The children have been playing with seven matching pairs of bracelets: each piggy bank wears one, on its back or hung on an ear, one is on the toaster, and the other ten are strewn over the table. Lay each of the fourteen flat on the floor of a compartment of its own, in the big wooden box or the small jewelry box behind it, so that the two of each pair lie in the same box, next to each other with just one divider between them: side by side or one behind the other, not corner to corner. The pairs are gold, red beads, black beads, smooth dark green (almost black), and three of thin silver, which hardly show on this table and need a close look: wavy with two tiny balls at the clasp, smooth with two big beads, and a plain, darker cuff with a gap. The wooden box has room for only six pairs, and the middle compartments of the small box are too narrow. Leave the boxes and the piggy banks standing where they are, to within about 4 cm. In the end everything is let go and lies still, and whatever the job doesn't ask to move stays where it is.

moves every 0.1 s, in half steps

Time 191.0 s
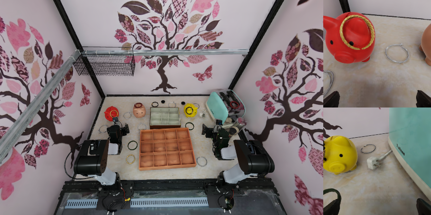C550 R587700374498529596599513498096 L424702376476542588597502525095

L503498495498500500460
L505496491496502501460
L509498480490504500460
L516496473486506498469
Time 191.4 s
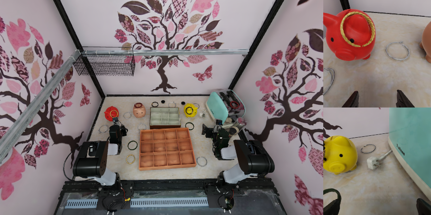C550 R587700374498529596599513498096 L424702375476544587597502525040

L521502460477508498478
L528512450467510500493
L532520441461512499500
L533522435455514500500
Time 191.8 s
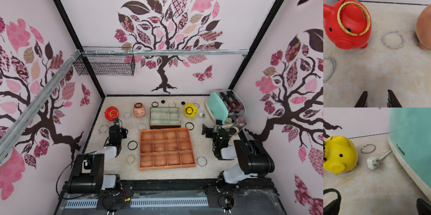C550 R587700374498529596599513498096 L427701368480555581598504521026

L531518434453514498500
L531514432451514499500
L531514423449516499500
L532518415445516500500
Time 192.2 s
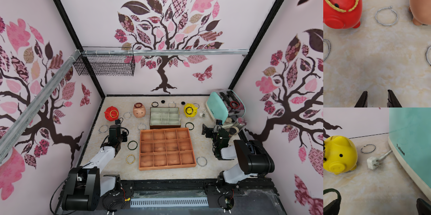C550 R587700374498529596599513498096 L431702359485570569599506514026

L530518405443516498500
L529514399441516498500
L528512394439518499500
L528510392438518497500
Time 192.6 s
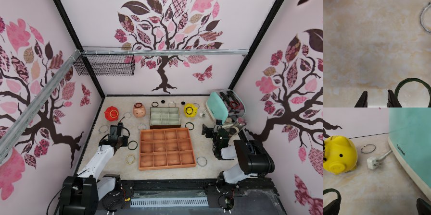C550 R587700374498529596599513498096 L435703347491586550600508506026

L525512390438518497500
L525512388438516497500
L524516394442516496500
L523518399445516498500
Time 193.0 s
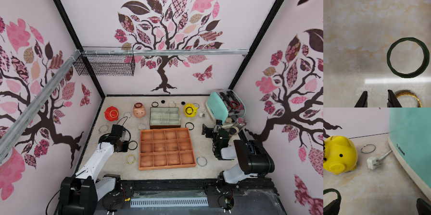C550 R587700374498529596599513498096 L438706333495597525600506497026

L521522411449516497500
L519520422455514498500
L516516440465512498500
L514514455471512499500
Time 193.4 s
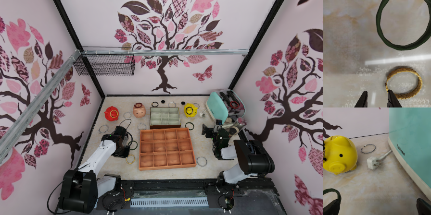C550 R587700374498529596599513498096 L441710323496600505599504490026

L511512468479508498500
L508512474484506499500
L505506481490504500500
L503502483492504499500
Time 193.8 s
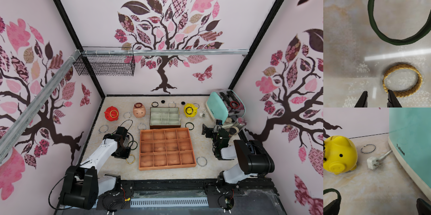C550 R587700374498529596599513498096 L442711322497600501599503488026

L503502483492504499500
L503502483492504499500
L503502483492504499500
L501502484492504499500
L501502484492504499500
L501502484492504499500
L501502484492502499500
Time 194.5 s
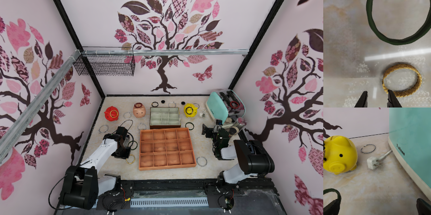C550 R587700374498529596599513498096 L442711322497600501599503488026

L501502484492502499500
L501502484492502499500
L501502484492502499500
L501502484492502499500
L501502484492502499500
L502502486494502501500
L500500488
L501500492
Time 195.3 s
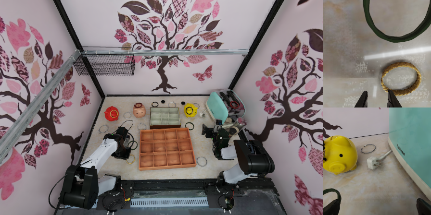C550 R587700374498529596599513498096 L442711321497600499599503487026

L499500494
L499500496
L499500496
L499500496
L499500496
L499500496
L499500496
hold
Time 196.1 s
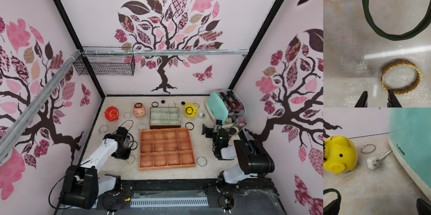C550 R587700374498529596599513498096 L442711320497600498599503487026

hold
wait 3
L504496499
L510494500
L510492500502500498500
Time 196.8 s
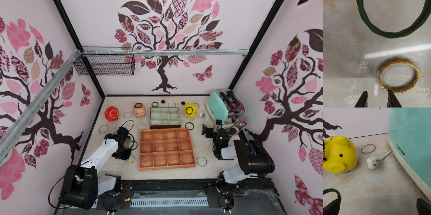C550 R587700374498529596599513498096 L443711320497600498599503485026

L513492504502494498500
L514490508503488495500
L516490509503488495500
L518490511505486495500
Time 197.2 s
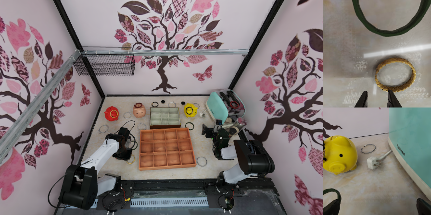C550 R587700374498529596599513498096 L444711319497600497599502487026

L522490512505484493500
L522490512505484493500
L523492514505482493500
L523492516507482493500
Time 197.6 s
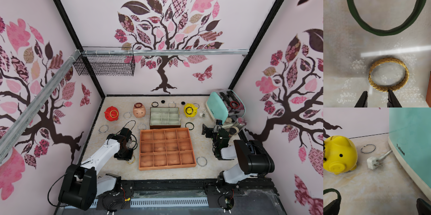C550 R587700374498529596599513498096 L446711319499600497600501492026

L523492516507484493500
L524494518507484493500
L524496518505484491500
L524498518505484491500
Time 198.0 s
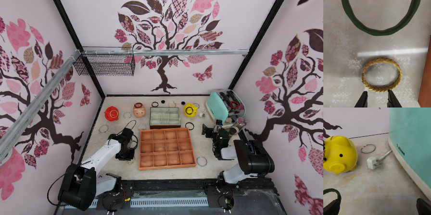C550 R587700374498529596599513498096 L449711318500600497600499497026

L523500516505484493500
L525502516505486493500
L523502514503486493500
L521506513503488493500
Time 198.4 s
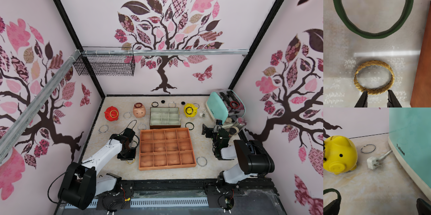C550 R587700374498529596599513498096 L451712319502600497600498502026

L520508511501488494500
L518508511501490496500
L517512507499492496500
L517514505499492496500
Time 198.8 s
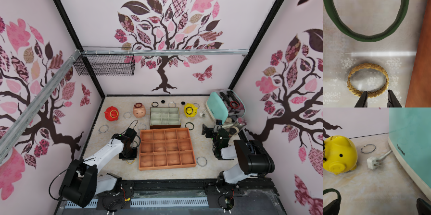C550 R587700374498529596599513498096 L453713320503600497600497504026

L515514505501494496500
L513516504501494496500
L511518506
L511516506
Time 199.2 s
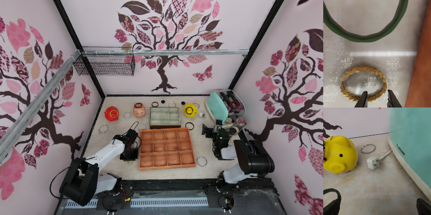C550 R587700374498529596599513498096 L454715319504600496600496505026

L511518506
L513518506
L511516506
L509516506
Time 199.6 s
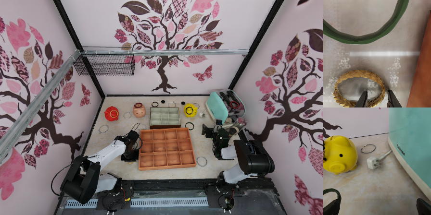C550 R587700374498529596599513498096 L455718319504600496600496505026

L508516509
L505516507
L500500500500500500500
hold
L500498500
hold
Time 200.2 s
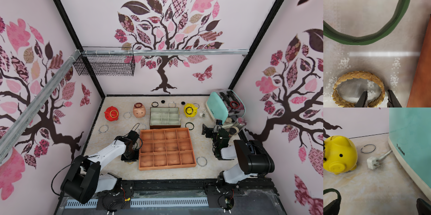C550 R587700374498529596599513498096 L455718319504600497600496506026

R494498499498498500460 L500502502502500500474
R490496500496498501460 L503504504502500500474
R472494501491494508460 L503504504502500500491
R454488506488492514469 L500504502
